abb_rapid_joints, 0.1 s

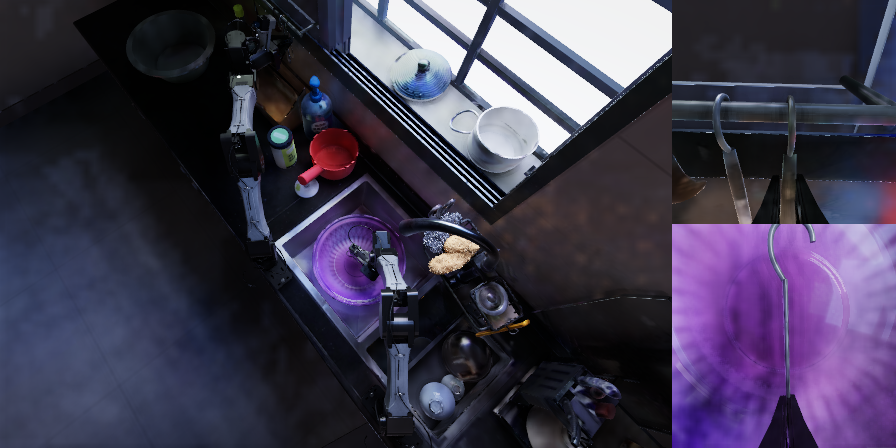R joints 51 154 107 -40 -8 -50, 282 82 -140, -8 13 -99, 98 20 -5, 3. L joints 56 137 130 6 55 0, 474 757 324, 100 1 -1, 1 -100 3, 12. Camera 18 -33 1101, 21 26 -94, 77 -64 0
T_ROB_R: MoveAbsJ [51.4,154.1,107.5,-40.3,-7.8,-49.9], vmax, fine, tool0;
T_ROB_R: g_MoveTo 2.8;
T_ROB_L: MoveAbsJ [55.6,137.4,130.3,5.7,54.7,-0.4], vmax, fine, tool0;
T_ROB_L: g_MoveTo 11.8;

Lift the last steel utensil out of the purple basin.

T_ROB_R: MoveAbsJ [51.7,149.8,106.8,-41.3,-7.4,-49.7], vmax, fine, tool0;
T_ROB_R: g_MoveTo 0.5;
T_ROB_L: MoveAbsJ [55.6,137.4,130.3,5.7,54.6,-0.3], vmax, fine, tool0;
T_ROB_L: g_MoveTo 6.4;
